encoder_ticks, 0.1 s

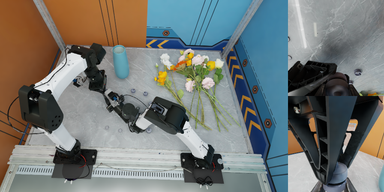R joints 64 134 62 81 17 -9, 295 183 122, 68 72 14, 71 -70 12, 25. L joints -17 97 88 -78 8 -112, 295 189 153, 1 -15 -99, 100 7 0, 29. Camera -139 -12 837, 51 0 -86, 3 -100 2
2773,3573,2753,2969,2247,1946,25,1850,3151,3046,1164,2137,779,29

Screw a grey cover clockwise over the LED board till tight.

2772,3571,2753,2972,2250,1946,0,1849,3150,3030,1178,2135,781,16
